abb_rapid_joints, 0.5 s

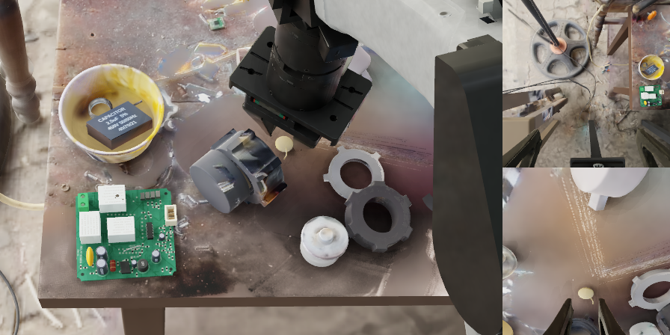R joints 17 118 85 -56 0 50, 370 -122 26, 1 0 -100, -55 -84 -1, 27. L joints 12 77 98 -84 6 10, 275 269 305, 46 -1 -89, 0 -100 1, 93. Camera 1 -12 712, 44 -10 -89, -4 -99 9
T_ROB_R: MoveAbsJ [16.6,118.3,85.1,-56.4,-0.1,49.6], vmax, fine, tool0;
T_ROB_R: g_MoveTo 27.0;
T_ROB_L: MoveAbsJ [11.7,77.2,98.5,-84.5,5.6,10.4], vmax, fine, tool0;
T_ROB_L: g_MoveTo 93.2;

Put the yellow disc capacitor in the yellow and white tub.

T_ROB_R: MoveAbsJ [16.6,120.5,85.3,-55.9,0.0,50.0], vmax, fine, tool0;
T_ROB_R: g_MoveTo 26.2;
